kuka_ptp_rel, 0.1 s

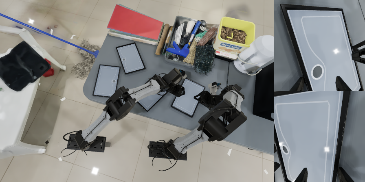R joints -43 116 77 -56 -28 -20, 309 -405 25, 26 40 -88, -33 -82 -47, 48. L joints -50 146 118 -23 24 -25, 350 -295 27, 6 -70 -71, -57 -60 55, 49. Camera 5 -45 902, 35 2 -94, 9 -100 1

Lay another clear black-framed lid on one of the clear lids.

R: PTP_REL {A1 0.05, A2 -0.45, A3 0.13, A4 -0.59, A5 -0.38, A6 0.05}
R: GRIP(48.2)
L: PTP_REL {A1 -0.08, A2 -0.31, A3 0.66, A4 -0.01, A5 0.49, A6 0.11}
L: GRIP(48.2)
